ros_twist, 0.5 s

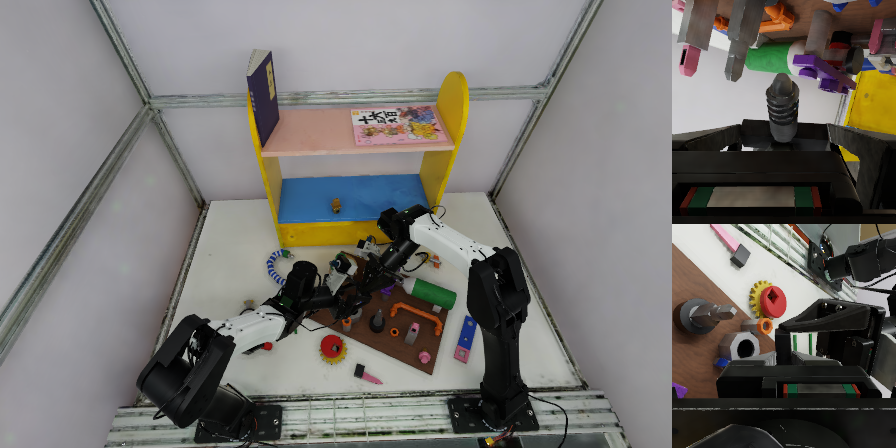R 272 -15 149, -43 65 -63, -10 66 75, 15. L 266 -1 145, 26 -91 -32, 91 35 -24, 60. Camera -118 62 877, 65 -1 -76, -3 -100 -2

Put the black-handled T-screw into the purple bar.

right_twist: {linear: {x: 0.000, y: 0.001, z: 0.000}, angular: {x: 0.00, y: 0.00, z: -0.01}}
right_gripper: {position: 0.002}
left_twist: {linear: {x: 0.000, y: 0.000, z: 0.001}, angular: {x: -0.01, y: 0.00, z: 0.00}}
left_gripper: {position: 0.073}
